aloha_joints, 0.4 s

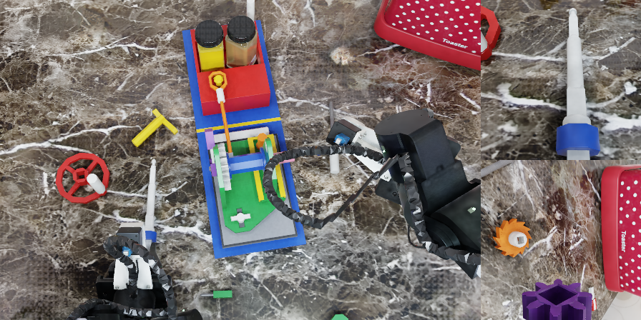R joints 30 63 45 -33 28 -45, 291 -227 154, 70 -13 -70, 62 -36 69, 21. L joints -79 81 17 -10 -57 -69, 171 153 20, 84 3 -54, 0 -100 -4, 28. Camera 1 -2 853, 36 1 -93, 0 -100 -1
[-1.378, 1.422, 0.290, -0.173, -1.001, -1.212, 0.30, 0.527, 1.107, 0.784, -0.584, 0.497, -0.787, 0.22]

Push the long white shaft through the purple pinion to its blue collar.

[-1.346, 1.437, 0.276, -0.075, -0.970, -1.154, 0.30, 0.527, 1.107, 0.784, -0.584, 0.497, -0.787, 0.00]
